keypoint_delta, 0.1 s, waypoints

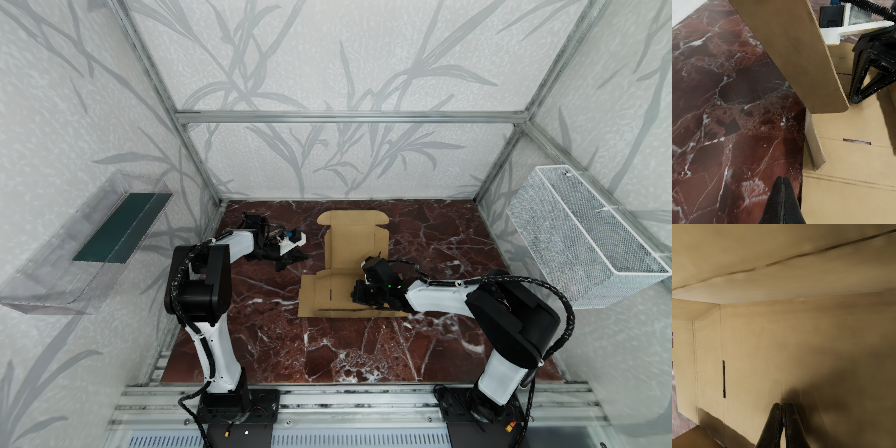R 62 782 345, -51 80 30, 85 53 2, 0. L -105 714 445, 86 49 12, 15 -2 -99, 0. Camera 798, 0 77 64, 100 0 0

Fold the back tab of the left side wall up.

R508517493517514492518511490 L497523502493512508491512507
